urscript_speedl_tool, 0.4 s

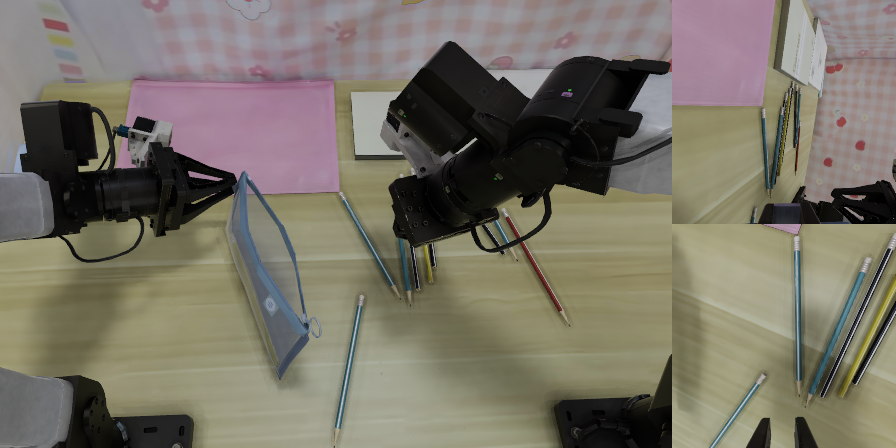R 88 465 266, -30 93 19, 90 21 39, 16. L -133 496 344, 85 38 38, 34 -93 17, 16. Camera 596, 1 87 50, 100 -1 0

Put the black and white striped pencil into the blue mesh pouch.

speedl(in_tool([-0.008, 0.116, 0.012, -0.13, 0.18, -0.06]), a=5) # right
rq_move(212) # right
speedl(in_tool([0.000, 0.000, 0.000, 0.00, 0.00, 0.00]), a=5) # left
rq_move(255) # left
